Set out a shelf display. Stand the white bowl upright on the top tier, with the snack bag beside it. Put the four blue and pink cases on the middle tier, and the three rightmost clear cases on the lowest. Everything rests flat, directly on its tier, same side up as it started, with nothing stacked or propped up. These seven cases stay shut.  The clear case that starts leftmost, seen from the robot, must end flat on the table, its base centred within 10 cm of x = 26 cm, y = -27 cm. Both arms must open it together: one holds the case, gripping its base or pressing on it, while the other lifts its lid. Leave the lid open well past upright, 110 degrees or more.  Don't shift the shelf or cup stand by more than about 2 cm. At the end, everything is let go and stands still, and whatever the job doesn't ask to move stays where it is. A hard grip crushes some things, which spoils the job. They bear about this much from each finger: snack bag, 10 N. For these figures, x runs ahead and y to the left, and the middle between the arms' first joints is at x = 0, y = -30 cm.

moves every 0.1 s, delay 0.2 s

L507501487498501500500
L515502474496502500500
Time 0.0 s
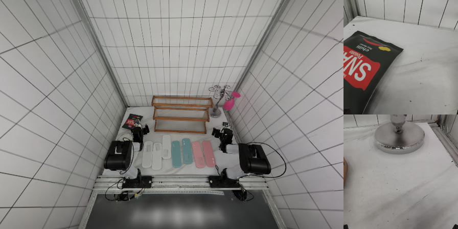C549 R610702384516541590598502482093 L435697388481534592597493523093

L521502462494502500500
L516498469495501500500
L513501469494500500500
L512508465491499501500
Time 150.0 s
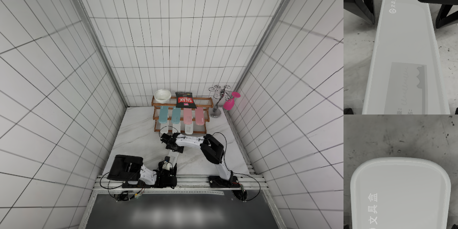C549 R513721346507597522596500472091 L502720318531551580595488471090

L502502498
L502502498
L501502498
L501502498
L501502498
L501502498
L501502498
L501502498
L501502498
L501502498
L501502499
R500500500500502500460 L501502499499501500460
R499499501500503500460 L501502498499501500460
R500499501500503500477 L500501499499501500478
R499499501500503500478 L500501500500500500478
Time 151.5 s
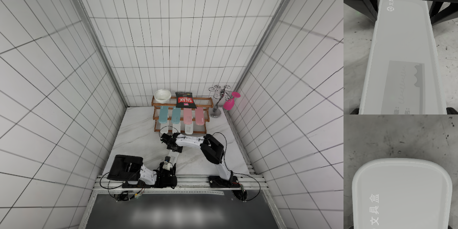C549 R513721346507597523596500472073 L503720317532552579595487470073

R499499501500503500478 L500502500500500500478
hold
R499498501501503504490 L500501500
R499496501503503508490
R500494500505503514490
R498492500506501520490
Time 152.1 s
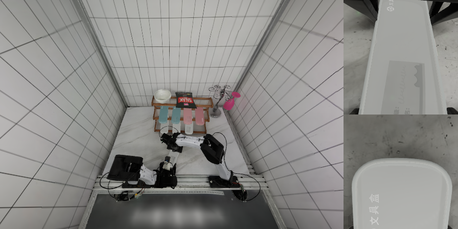C549 R513721346506597523596501471073 L503720317532552579595488470073

R494490501507499525490 L497502501499498498490
R490489502507497528490 L495502502499496496490
R489488503507497529490 L493501503501496498509
R489488504507497529490 L492501503502496499500
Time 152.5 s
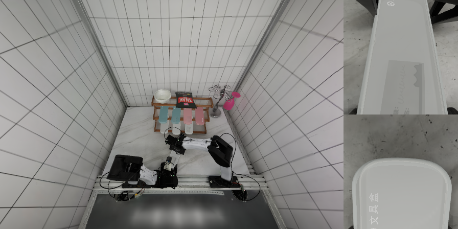C549 R516719344491595531593519469073 L506720316535554577593487466075

R490489504507497529490 L492501504502496499500
R491489503507497529490 L491501504502496500500
R493490502507496529490 L491501505502495500509
R494491502507496528490 L491502504502496500500
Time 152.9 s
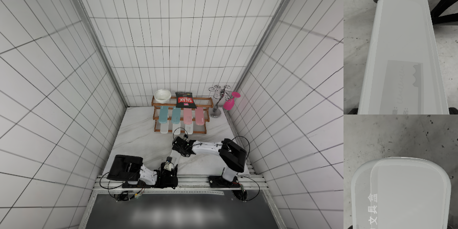C549 R517717344467587538585545471074 L506720316535554577593487466077

R494492502508496528490 L491502505502496500500
R495493502508497528490 L491502505502496500500
R496494502508497528490 L491502504502496501508
R497495501508497528490 L492502504502496501500
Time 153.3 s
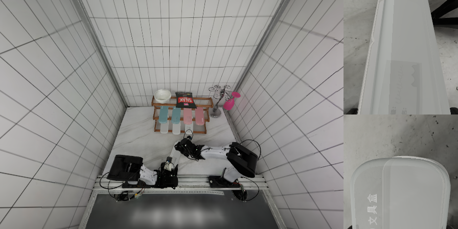C549 R518714343446572544570567476074 L506720316536554577593486467079

R498496500508497527490 L492502503502496501500
R500498499507498526490 L494502503502497501500
R502499499507498526490 L494502503501497501500
R504500498506498526490 L495502502
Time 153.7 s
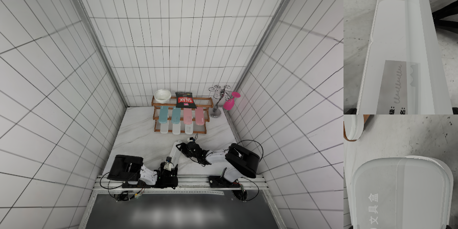C549 R519712344429550549550585485072 L505720316534553578594487468082

R503501498503498518490 L497501502501498500514
R502501498501498510490 L498501501500499500511
R501502498499499504490 L496499495500499501508
R501503497 L491499489501500504500
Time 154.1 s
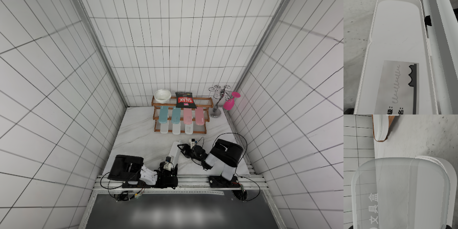C549 R519711344420531552531595491072 L506719316534552578594484470092

R501503497 L487496480501501508500
R501503498 L482492475502501512500
R501502498 L478488473503500516500
R501502498 L474484476505498518500
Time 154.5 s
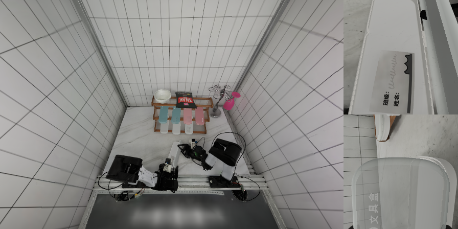C549 R519711344420530551530595491072 L505719310534556576594485469092

R501502498 L471481492509497516460
R501501498 L471480508512497513460
R501501498 L474479517513498510460
R501501498 L483475517513500507460
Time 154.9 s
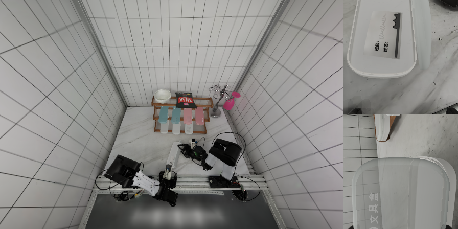C549 R519711344420530552529595491072 L501719299528564571595491470053

R501501498 L491475522513502505460
R501501498 L497477528513503505476
R501501498 L501480536514504505494
R501501498 L504484539514505506500
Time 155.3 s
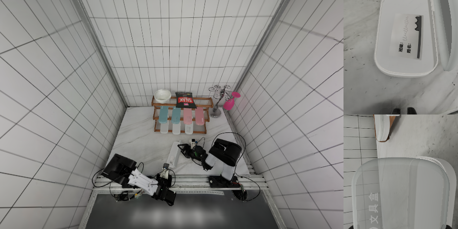C549 R519711344420530552529595490072 L498716302525565571596492474000

R501501498 L508487538514506506500
R501501498 L511488536513507505500
R500501498 L510487527513507505500
R500501498 L508490521513506505500
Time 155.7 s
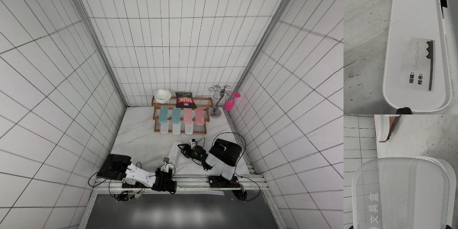C549 R520711344420530551529595490072 L499716312523565572597493475000

R500501498 L506494518513505504500
L501499517513503505500
L497502515513502506500
L498499513512502505500
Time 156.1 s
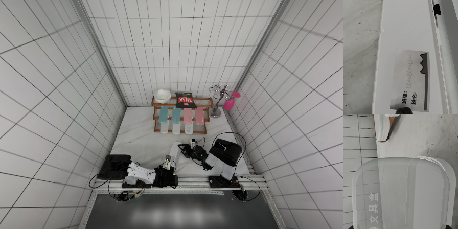C549 R520711344420530551529595490072 L501718314526565572595493471000

L497496513512501505500
L494497513512500505500
L492499512512500506500
L491501512511500507500
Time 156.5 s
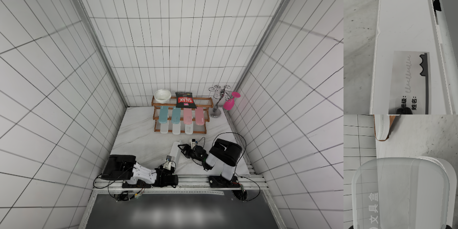C549 R520711343420530551531595492072 L503720315529563572595491470000

R499500500497501501490 L489503511510500508500
R499500500497501501490 L489503510509501509500
L487502509509501510500
L486502508508501511500
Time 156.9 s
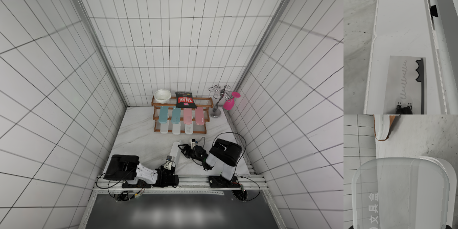C549 R520711343420531551531595492072 L504720316530560574595489471000

L485502508508501511500
L485502508508501511500
L485502508508501511500
L485502508508501512500
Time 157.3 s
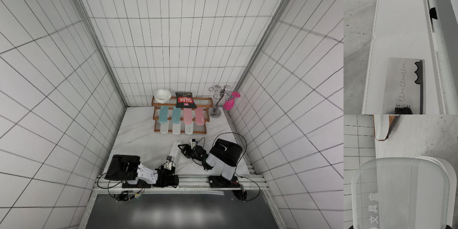C549 R520711343420531551532595492072 L505720316530559575595488471000

L485502508507501512500
L485502507507501512500
L485502507507502512500
L486502507507502512500
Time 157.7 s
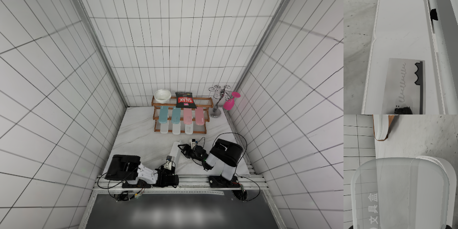C549 R520711343420531551531595491072 L504720316530559575595489471000

L486502507507502511500
L486502506507501511500
L486502506507501511500
L486502506506502511500
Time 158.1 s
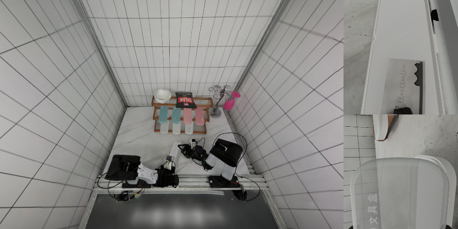C549 R520711343420531551530595490072 L504720316530559575595489471000

L487502506506502511500
L487502506506502511500
L487502506506502511500
L487502506506502510500
L487502506506502510500
L487502506506501511500
R501500500501499500521 L486502505506501511500
R501499499501499500521 L487501505506501511500
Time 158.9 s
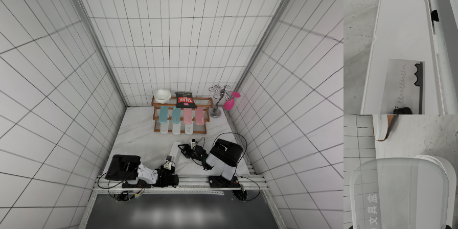C549 R520711343420531551530595490072 L504720316530558576595490471000

R502499499502499499517 L487501506506501511500
R503498498507497497500 L487501506506501511500
R500493498508497490500 L487501506506501511500
R496488499507496484500 L487501506506502511500
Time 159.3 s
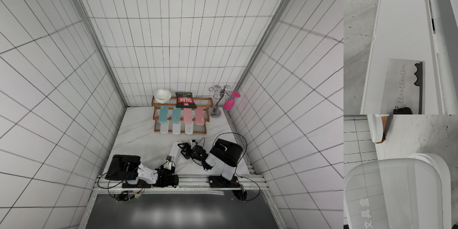C549 R520712343420532551525595480091 L504720316530559575595490471000

R495487499506495477500 L487501506506502511500
R497492500505495472500 L487501506506502511500
R503505498502494466500 L487500506506501511500
R505508497501493463500 L486501506506501511500
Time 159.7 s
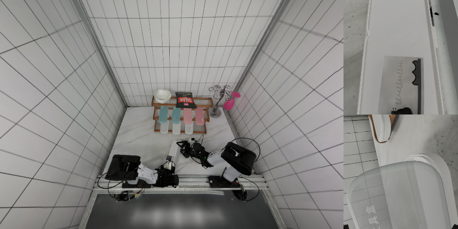C549 R517705344423541549533591475092 L504720316530558575595489471000

R505508497501492463500 L486501506506501511500
R505507497502491464500 L487501506506501511500
R505508498501490464500 L487501506506501511500
R507512498500489463500 L487501506506501510500
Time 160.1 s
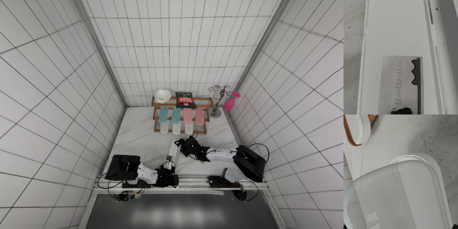C549 R516705344437565544555576467092 L504720316530559575595490471000

R512527498499489461500 L487501506506501510500
R517538495498489461500 L487501506506501510500
R526539492499488466500 L487501506506501510500
R532533491500488472500 L487501506506501510500
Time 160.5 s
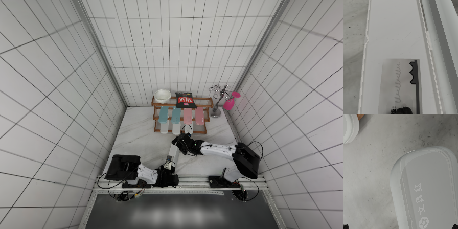C549 R514707345456582537573557462092 L504720316530559575595490470000

R539519490503487480500 L488501505505501509500
R541510491505487486500 L488501505505500508500
R545506489506487490500 L490501505504499506500
R545500491507487492500 L492500504503499504500
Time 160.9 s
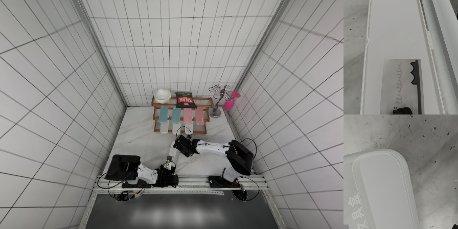C549 R523714340471591531582540459092 L503720317528558576595495468000

R542500492507486494500 L492500503503499504500
R539502491507486494500 L492500503503499503500
R533491488506485493500 L493500503503499503500
R526478485506484493500 L493500503502499503500
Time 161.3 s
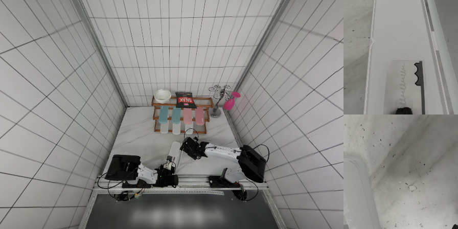C549 R537714337473591533582540458092 L503720317528558576595496468000

R517476487506484493500 L494500503502499503500
R523476484507483488500 L493486502502499503500
R530475482508481484500 L493472501502499503500
R537474482511478479500 L492462504501499502514
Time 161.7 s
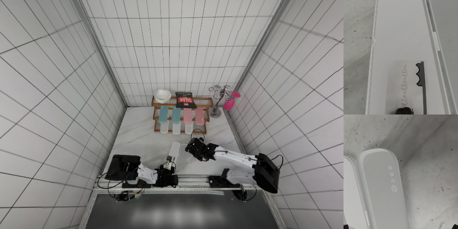C549 R543707332473590534583540460092 L502720317527559577595498468000

R542475483513477477500 L497454508500500498507
R538484487511478477500 L500459510501500497500
R540487488511478474500 L495462516500502499500
R541485488512478473500 L492463520498503500505
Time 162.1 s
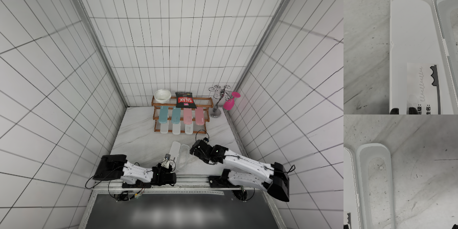C549 R553698326479590537590533470092 L497711318524562575595501468005

R536484490512478476500 L495463520498503498506
R537483491512479476500 L496462522498506498514
R538483492511480476500 L494465525497508500510
R536483492511480475500 L491464528496509499505
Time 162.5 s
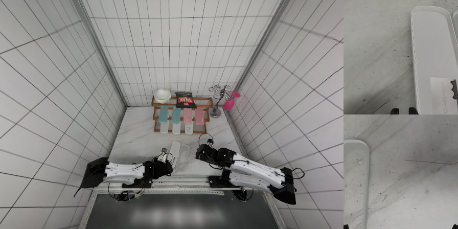C549 R562694321489590542596521481092 L491705324522567571595502468015

R529487497509482479500 L500467521499509498500
R520492501507485483500 L505469517500511497511
R513496504505487486500 L507471516501510497511
R507497505504487489500 L504468520502507495506
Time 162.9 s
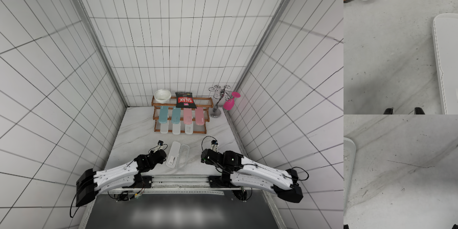C549 R570689318495588547599511489092 L484701330522574564593503464024

R503497506504487490500 L506467520504506495500
R501497506504487491500 L508468519505506494500
R501497506504487491500 L508469518506505494500
R501497506504487492500 L508470518507504494500
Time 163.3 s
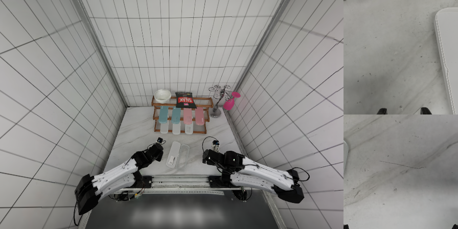C549 R571690318497588547599509489092 L481699333523578558592502461030

R501497506504487492500 L508469518507503494500
R501497506504487492500 L508469519508503494500
R500497506504487492500 L507468521508502494500
R500497506504487492500 L508470519509501494500
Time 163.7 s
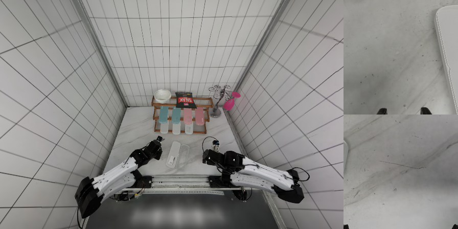C549 R571690318497588547599508490092 L480698334524581554591501458030

R500497506504487492500 L509471517509501494500
R500497506504487492500 L510472515510501494500
R500497506504487492500 L509471516511500494500
R500497505504488492500 L509471517511499494500
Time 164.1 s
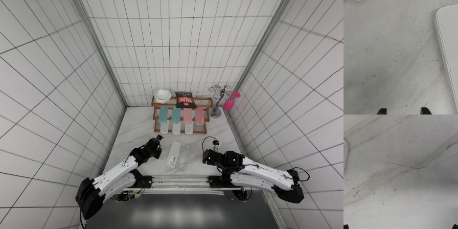C549 R571689318498588547599508491092 L480698335525582552590500456030

R500498504503490493500 L509471518511498494500
R500498503502491494500 L509471518511498494500
R500499502501492495500 L509471518511498493500
R499499501501492495500 L509471518511498493500
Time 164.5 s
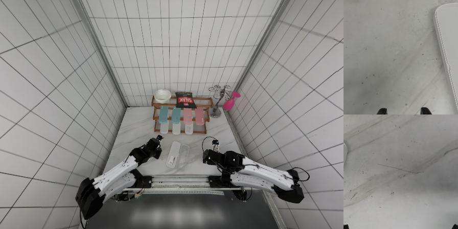C549 R572689319499587549600505493092 L480698335525582551589501455030

R499500501501492496500 L509471517511498493500
R499500501501492496500 L509471518511498494500
R499500501500492496500 L509470518512498494500
R499500500500492496500 L509471518512498494500
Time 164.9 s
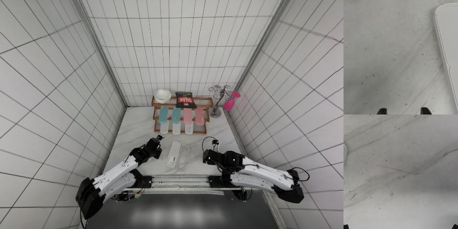C549 R572689319499587550600505494092 L480698335525582551589500455030

R499500500500492496500 L509471518512498494500
R500500500500500500500 L500500500500500500500
hold
L501498502
R499500500500496498500 L503491507505499498500
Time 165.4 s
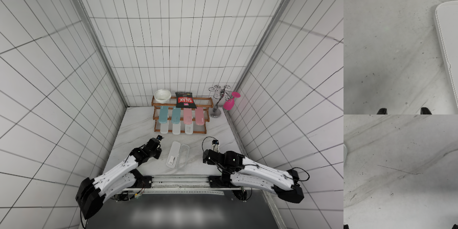C549 R572689319499587550599506491092 L479700333524585548589501455030

R499500500500495498500 L506485512508499496500
R499500500500495497500 L505488510506499497500
R499500500500495497500 L502495505503500499500
R499500500500495497500 L501498502501500499500
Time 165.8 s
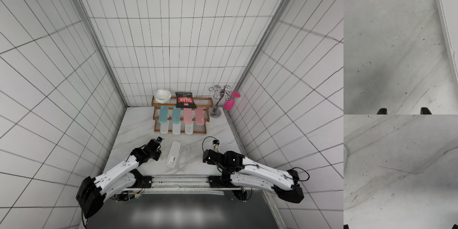C549 R572689319499587550599507490092 L478702331523587545589500454030

R499500500500495497500 L502496504
R499500501500495498500 L504491508505499498500
R499500501500496498500 L505488512507499497500
R500500500500496498500 L506487513508499496500
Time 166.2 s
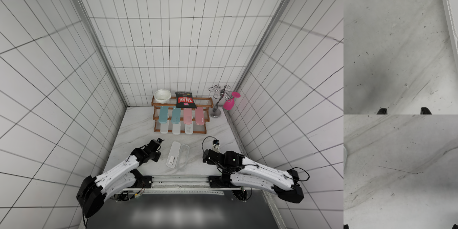C549 R572689319499587550599506490092 L477705328521590539588500453030

R499500500500496498500 L507486514508499496500
R500500500500496498500 L507486514508499496500
R500500500500496498500 L507485515508498496500
R500500500500496498500 L507485515508498496500
R499500500500496498500 L507485515509498496500
R499500500500496498500 L507484515509498496500
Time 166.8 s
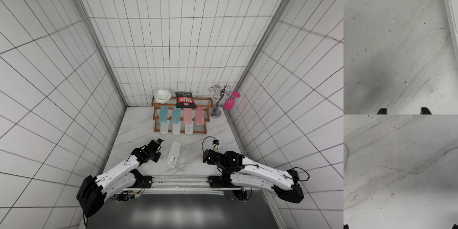C549 R572689319499587550599506491092 L476706328520590538588500453030

R499500500500496498500 L507484515509498496500
R500500500500496498500 L507484515509499495500
R500500500500496498500 L507484515509499495500
R500500500500497498500 L507484515509499495500
R500500500500497499500 L500500500500500500500
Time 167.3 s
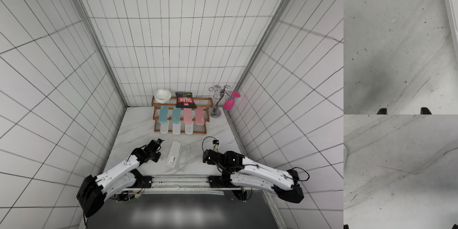C549 R572689319499587550600506492092 L476706328520590538588500453030

hold
L500499502
L504492508505499498500
L506488512507499496500
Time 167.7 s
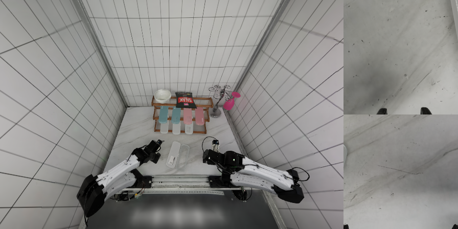C549 R572689319499587550600505493092 L475709325518593533588500452030

L507488514508499496500
R500500500500500500500 L507487514508499496500
R500500500500502501500 L506487514508499496500
L507487514508499496500
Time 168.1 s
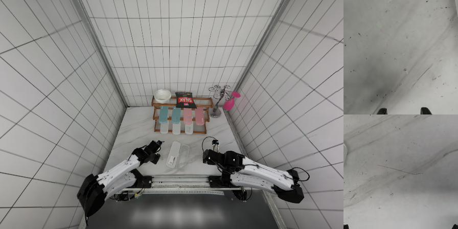C549 R572689319499587550600504494092 L475709325518593532588500452030

L507487515508499496500
L507487515508499496500
L507487515508499496500
L506487515509499497500
L506487515509499497500
L506487515509499497500
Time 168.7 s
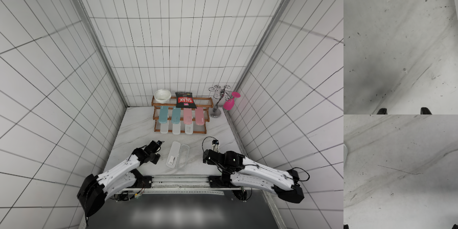C549 R572689319499587550600505493092 L475709324518593531588499452030

L507487515508499496500
L507487515508499496500
L507487515508499496500
L507487515509498497500
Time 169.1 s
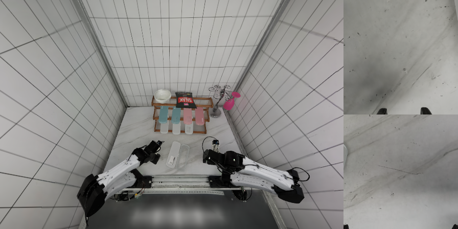C549 R572689319499587550600506492092 L475709324518593531588499452030

L507487515509498497500
L507487515509499496500
L506487515508498496500
L500500500500500500500
hold
L501499502
L504493508505499498500
L506490512507499497500
L507489513507499496500
